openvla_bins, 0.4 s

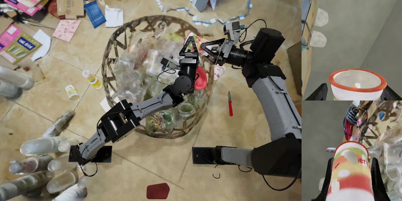R 200 -196 541, -88 -36 30, 31 2 95, 50. L 159 -221 557, 10 -99 -4, -35 0 -94, 76. Camera 964, -1 -25 -97

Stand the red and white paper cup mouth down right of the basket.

127 128 128 128 128 128 135 127 131 128 128 127 128 255
